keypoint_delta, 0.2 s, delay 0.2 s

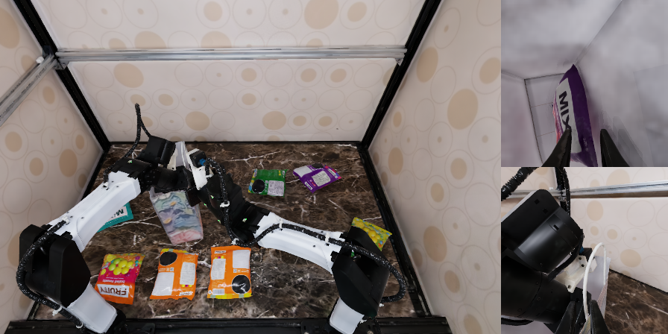R -164 571 468, -63 7 78, 78 4 63, 14. L -213 703 526, 23 84 50, 96 -28 4, 26. Camera 884, 0 77 64, 100 0 0

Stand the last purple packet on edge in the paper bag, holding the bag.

R523495471499503498506503503 L497454509471523478479513469
